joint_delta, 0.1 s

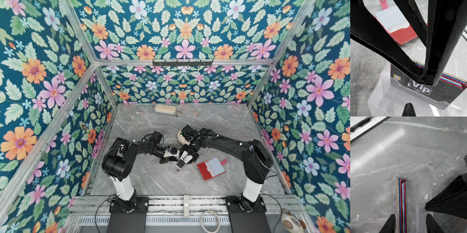R joints 47 105 78 -53 -28 -95, 200 19 107, -25 43 -87, 62 76 20, 36. L joints -22 103 46 -18 58 73, 226 60 57, -20 -83 -51, -97 23 1, 0. Camera -110 62 911, 62 0 -78, 0 -100 0

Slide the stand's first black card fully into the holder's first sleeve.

R500488493505497499501 L501520498508501503500
